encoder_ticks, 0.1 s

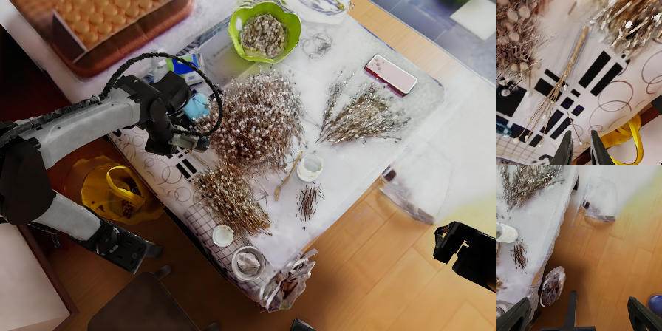R joints -14 78 99 -83 -5 -11, 280 -361 311, 47 -2 -88, -3 -100 1, 93. L joints -9 96 66 -61 0 66, 285 266 77, 0 1 -100, -97 -26 0, 19. Camera 95 -54 786, 31 15 -94, 43 -90 0
1891,2930,3169,1103,1988,1926,93,1943,3135,2803,1354,2043,2800,19

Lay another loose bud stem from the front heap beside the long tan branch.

1891,2930,3169,1103,1988,1926,93,1840,3105,2798,1333,2047,2799,19
